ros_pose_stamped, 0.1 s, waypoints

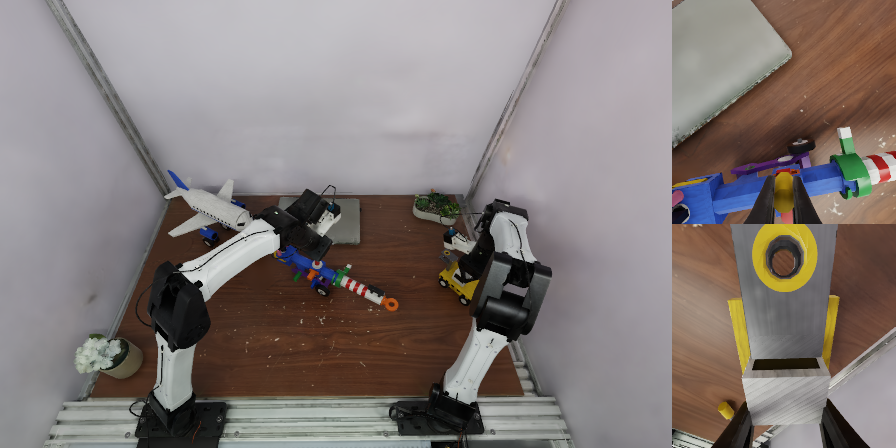R 341 -447 100, -3 1 -100, 62 -79 -3, 46. L 392 -22 165, 38 -32 -87, -65 -76 0, 14. Camera -120 -53 896, 63 -1 -78, -1 -100 1
right_pose: {position: {x: 0.3408, y: -0.4470, z: 0.0996}, orientation: {x: -0.945, y: -0.326, z: 0.012, w: 0.011}}
right_gripper: {position: 0.0459}
left_pose: {position: {x: 0.3924, y: -0.0221, z: 0.1648}, orientation: {x: 0.906, y: -0.334, z: 0.244, w: 0.089}}
left_gripper: {position: 0.0140}

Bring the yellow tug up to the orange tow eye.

right_pose: {position: {x: 0.3233, y: -0.4234, z: 0.1264}, orientation: {x: -0.935, y: -0.354, z: -0.002, w: 0.001}}
right_gripper: {position: 0.0316}
left_pose: {position: {x: 0.3930, y: -0.0222, z: 0.1648}, orientation: {x: 0.907, y: -0.333, z: 0.243, w: 0.088}}
left_gripper: {position: 0.0132}
